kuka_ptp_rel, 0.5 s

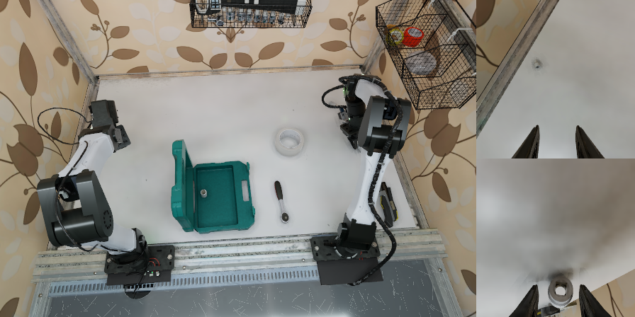R joints -12 135 106 -79 22 -23, 358 -443 23, -36 -30 -88, 29 -93 20, 38. L joints 8 85 54 -27 -18 -13, 351 412 118, 46 39 -80, 49 -86 -14, 35. Camera -175 31 917, 49 -3 -87, -6 -100 0

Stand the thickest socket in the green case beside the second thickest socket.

R: GRIP(36.6)
L: PTP_REL {A1 4.04, A2 5.96, A3 -3.00, A4 11.60, A5 -0.46, A6 -3.79}
L: GRIP(36.5)
